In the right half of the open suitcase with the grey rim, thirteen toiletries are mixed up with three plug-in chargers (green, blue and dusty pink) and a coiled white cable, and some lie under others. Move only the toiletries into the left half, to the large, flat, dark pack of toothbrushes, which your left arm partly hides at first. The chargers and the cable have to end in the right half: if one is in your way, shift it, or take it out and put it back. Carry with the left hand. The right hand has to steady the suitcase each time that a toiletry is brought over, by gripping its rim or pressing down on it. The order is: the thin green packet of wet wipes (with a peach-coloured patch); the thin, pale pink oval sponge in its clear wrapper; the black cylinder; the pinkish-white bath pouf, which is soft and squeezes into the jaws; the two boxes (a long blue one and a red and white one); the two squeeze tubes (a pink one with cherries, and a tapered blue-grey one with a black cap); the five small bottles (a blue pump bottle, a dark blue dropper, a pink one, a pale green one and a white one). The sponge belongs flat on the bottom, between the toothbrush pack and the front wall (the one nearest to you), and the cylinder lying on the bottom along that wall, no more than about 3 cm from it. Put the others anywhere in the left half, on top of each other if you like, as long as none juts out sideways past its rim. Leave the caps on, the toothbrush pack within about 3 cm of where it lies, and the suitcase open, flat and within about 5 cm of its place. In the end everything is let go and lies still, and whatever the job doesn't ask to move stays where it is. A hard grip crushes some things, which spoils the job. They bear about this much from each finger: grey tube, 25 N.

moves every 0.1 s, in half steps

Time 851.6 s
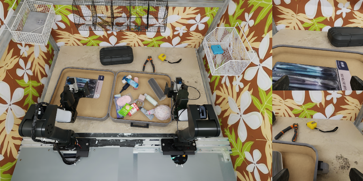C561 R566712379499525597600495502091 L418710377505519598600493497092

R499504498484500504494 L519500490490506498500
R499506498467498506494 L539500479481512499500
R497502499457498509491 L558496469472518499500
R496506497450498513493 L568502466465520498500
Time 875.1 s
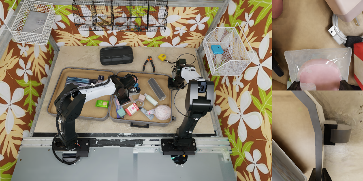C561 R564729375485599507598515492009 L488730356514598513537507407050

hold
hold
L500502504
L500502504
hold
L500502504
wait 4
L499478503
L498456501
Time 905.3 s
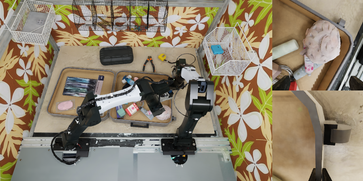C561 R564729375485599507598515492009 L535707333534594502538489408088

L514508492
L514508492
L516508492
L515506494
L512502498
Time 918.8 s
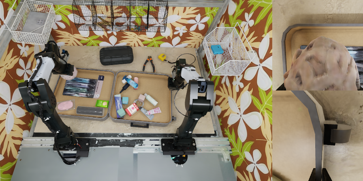C561 R564729375485599507598515492009 L395711395502594533600501491071

L488556511
L494552510
L498550508
L498550508
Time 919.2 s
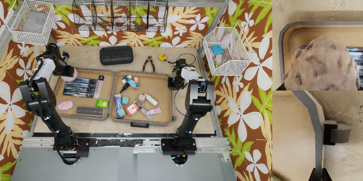C561 R564729375485599507598515492009 L395715395502594533600501491071

L498548510
L498548510
L499550507
L501548506
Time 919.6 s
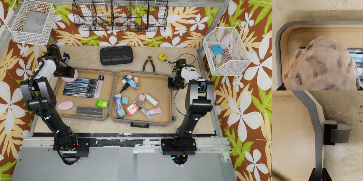C561 R564729375485599507598515492009 L395718395502594533600501491071

L501540506
L501534506
L500532504
L500532504
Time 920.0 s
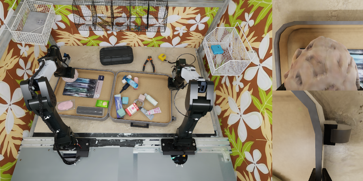C561 R564729375485599507598515492009 L395719395502594534600501491071

L501532502
L501526502
L499516503
L499504503
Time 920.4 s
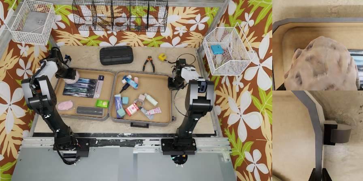C561 R564729375485599507598515492009 L395723396503595532600500490071

L497498504
hold
hold
hold
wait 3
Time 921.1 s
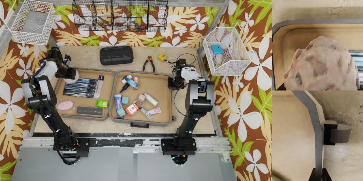C561 R564729375485599507598515492009 L395723396503594533600500490071

L499498498500498500521
L499500498500498500521
L499500498500498500512
hold
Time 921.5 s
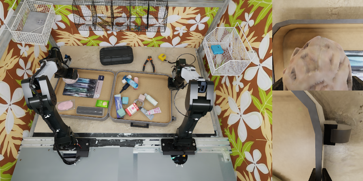C561 R564729375485599507598515492009 L395723396503594533600500490091

hold
hold
L499476494
L499454489
L502430483
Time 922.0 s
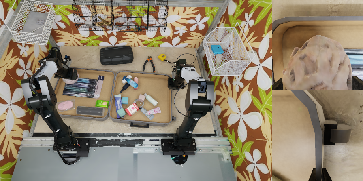C561 R564729375485599507598515492009 L395722395504595531600499490091

L508404480
L521392475504494498500
L535396468500490496500
L553414458495484491500
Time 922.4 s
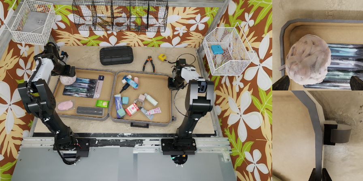C561 R564729375485599507598515492009 L395711393503595532600499493091

L565432452490482490500
L575446446488482490500
L575450446490478490500
L573456445491476491495
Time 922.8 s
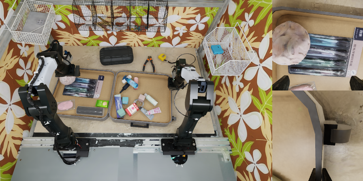C561 R564729375485599507598515492009 L408704386507596527600492501090

L569464443491476491495
L569480438489474492500
L570494435485474492500
L569500438486474494500
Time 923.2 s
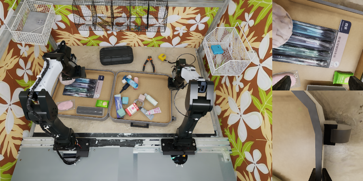C561 R564729375485599507598515492009 L420702379510597523599487511086

L568500441486474494500
L565500440488472495500
L564500441488472495500
L563500439487472498494
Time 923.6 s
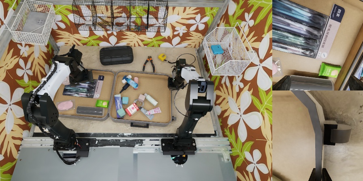C561 R564729375485599507598515492009 L430703372511598518597485521086

L562502442488472499494
L560502443488472499500
L559504441488470499500
L557502442489470501500
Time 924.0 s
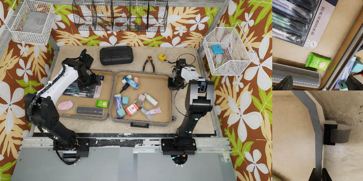C561 R564729375485599507598515492009 L443705364512599512593485533081

L557502442488470504500
L557502442488470504500
L554504444489470506500
L553508442488470507495
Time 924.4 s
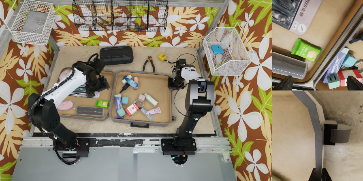C561 R564729375485599507598515492009 L455706357512599509589485543080

L551510443489470508495
L551514443487470509500
L552518445486468512500
L551520448487468514500
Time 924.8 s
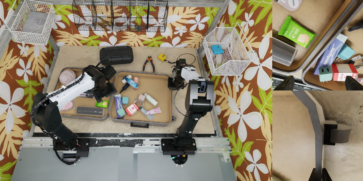C561 R564729375485599507598515492009 L466709349510599504584489553076

L552514449490468515500
L532504467495476512500
L528500472497478511495
L523502474497478511495
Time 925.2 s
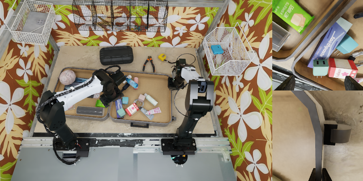C561 R564729375485599507598515492009 L474710343508600501579493561073

L526502472498480513500
L516502475498486513500
L511500478498488513500
L507500483499488512500
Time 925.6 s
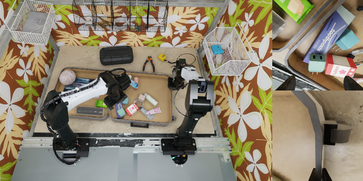C561 R564729375485599507598515492009 L479711340506600500575495566072

L508500482499490512500
L506502481499492512500
L505500484499492512500
L503500485499494512500
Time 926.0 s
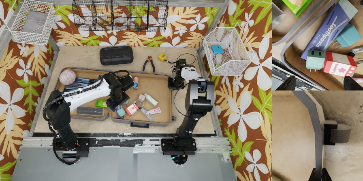C561 R564729375485599507598515492009 L481712338505600500572496569072

L503500485499494512500
L501500486499494512500
L496498488499496512500
L491498491499498512500
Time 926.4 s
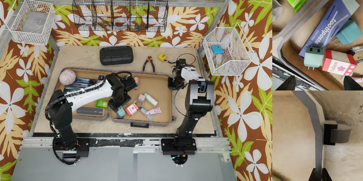C561 R564729375485599507598515492009 L484712337505600500571497571072

L489496492499498512500
L487498493499500512500
L487498493501500511500
L487498493501500511500
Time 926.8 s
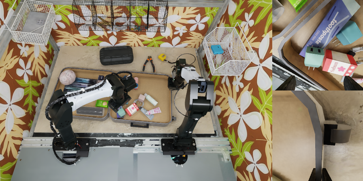C561 R564729375485599507598515492009 L483712337503600500570498571072

L489498492500500509500
L493498495
L495500498
hold
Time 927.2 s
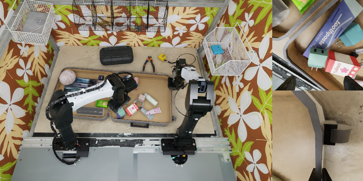C561 R564729375485599507598515492009 L482712336500600500570500571072

hold
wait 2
L503518501504500500500
L501538502508500502500
L501556502507500501500
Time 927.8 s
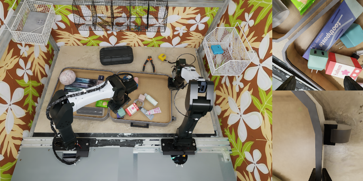C561 R564729375485599507598515492009 L482714336498600501570500571072

L501562502
L506554506
L508538507
L508532507
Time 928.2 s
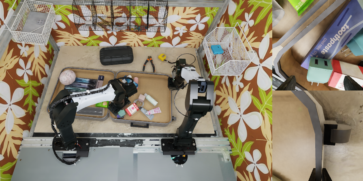C561 R564729375485599507598515492009 L482721336498600502570500571072

L505530504
L502532504
L501532502
L501530502
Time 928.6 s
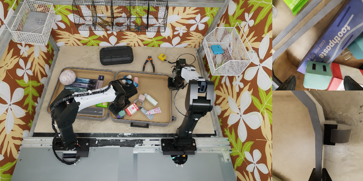C561 R564729375485599507598515492009 L482725336499600503570499571072

L500528500
L500528500
L498524501
L498518501
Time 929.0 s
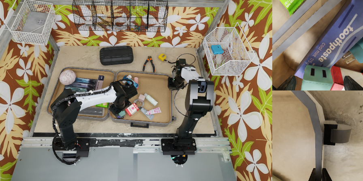C561 R564729375485599507598515492009 L483727337499600503570499571072

L497514499
L497510499
L496510497
L495510498
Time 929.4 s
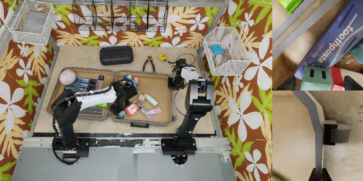C561 R564729375485599507598515492009 L483727337499600503570498571072

L496508497
L500504500
hold
hold
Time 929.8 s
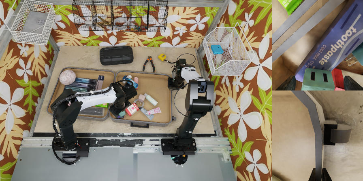C561 R564729375485599507598515492009 L482728336499600503570498571072

L500500500500500500460
L497500499499500503460
L497500499499500503460
L499500498498500501460
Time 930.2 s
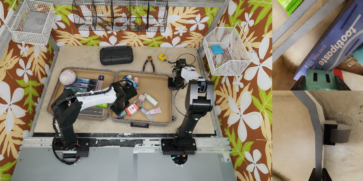C561 R564729375485599507598515492009 L482729337499600503570498571043

L499500498498500501460
L499500498498500501460
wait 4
L499476498
L499456498
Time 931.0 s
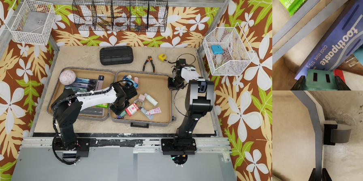C561 R564729375485599507598515492009 L482728336498600502570500571043

L501434502
L504420503
L508422516501510497490
L513428529501518497490
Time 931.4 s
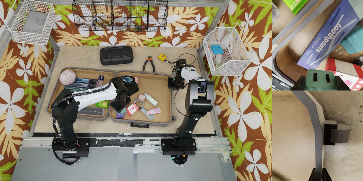C561 R564729375485599507598515492009 L484718338498600503571500570043

L520452546501532497490
L522480554498544501490
L520504559496550505490
L526506561496554505490
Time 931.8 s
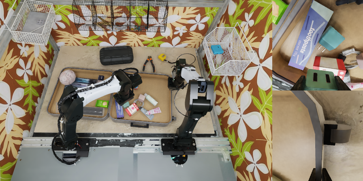C561 R564729375485599507598515492009 L489715347498600502583500556043

L531502563497558499490
L532498564496558497490
L529500564496560497490
L531504563496560497490
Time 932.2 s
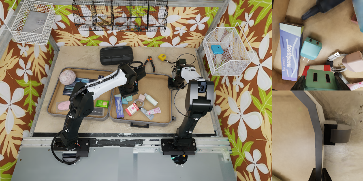C561 R564729375485599507598515492009 L495716357498600502594501533043

L529510559497560499490
L528514557497560499490
L527524554496558497490
L523532551496558497490
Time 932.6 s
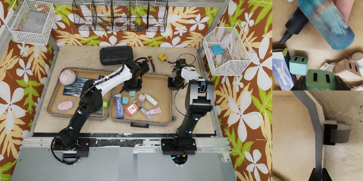C561 R564729375485599507598515492009 L501720367499600501600501507043

L513542536496544497490
L509546525496530497490
L508540516498518496490
L510528515502512495490
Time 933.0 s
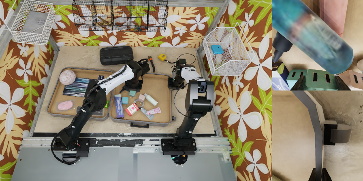C561 R564729375485599507598515492009 L501726369497600499600503493043

L509528513503508494490
L507530512503504494490
L508526511502504492490
L510516515504502491490
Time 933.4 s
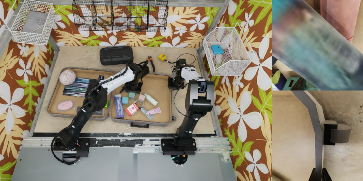C561 R564729375485599507598515492009 L500731368496600497600504492043

L513512516506502490490
L510512515506502490490
L509512513504502491490
L510504515506502490490
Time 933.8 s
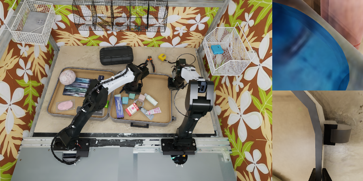C561 R564729375485599507598515492009 L500734368496600497600504491043

L513498516506502490490
L510498515506502490490
L510498515504502491490
L510498515504502491490
L510498515504502491490
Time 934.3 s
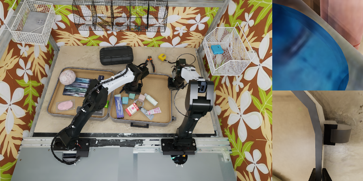C561 R564729375485599507598515492009 L500734368496600497600504491043

L509498513504502491490
L509498513505500493490
L509498513506500494490
L509498513506500494490
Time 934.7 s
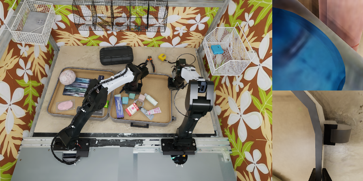C561 R564729375485599507598515492009 L501734368497600497600502491043

L508498511506500494490
L508498511504500495514
L508498511504500495514
L508498511504500495513
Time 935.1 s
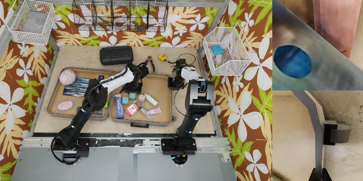C561 R564729375485599507598515492009 L502734370500600499600500491055

L503498505
hold
L495498498
L495474498
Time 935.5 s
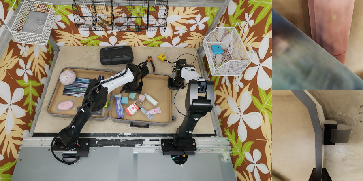C561 R564729375485599507598515492009 L502734370500600500600500491055

L495452498
L490426498
L485414501
L459424499496502502500
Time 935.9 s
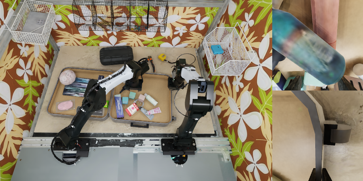C561 R564729375485599507598515491009 L502726372502600501600498491055

L439432501
L421442501498504501505
L417440506501504497505
L422442510505506493505
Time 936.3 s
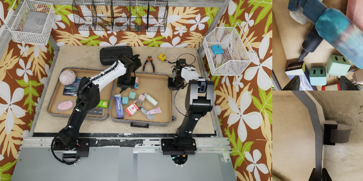C561 R564729375485599507598515491009 L489720373498600497600502491060

L432446521508508489500
L433458520508510489500
L433464520509510491500
L435466519509510491500
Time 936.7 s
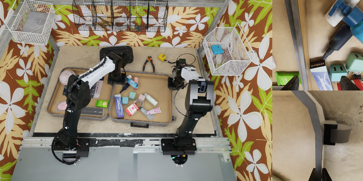C561 R564729375485599507598515491009 L475717375500600498599500490062

L436464521510510490500
L434464521510510490506
L433464522510510490506
L433466522510510493506
